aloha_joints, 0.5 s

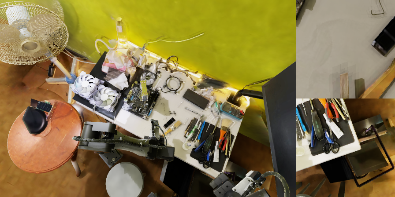R joints -13 76 97 -84 -7 -11, 272 -262 313, 47 2 -88, 0 -100 -2, 93. L joints -51 95 47 -37 -32 -92, 242 69 33, 46 28 -84, 66 -75 11, 7. Camera 102 -20 1020, 24 26 -93, 73 -68 0
[-0.883, 1.652, 0.821, -0.647, -0.567, -1.606, 0.07, -0.222, 1.331, 1.699, -1.461, -0.118, -0.185, 1.00]

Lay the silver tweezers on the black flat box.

[-0.885, 1.581, 0.817, -0.673, -0.600, -1.613, 0.02, -0.222, 1.331, 1.699, -1.461, -0.118, -0.185, 1.00]
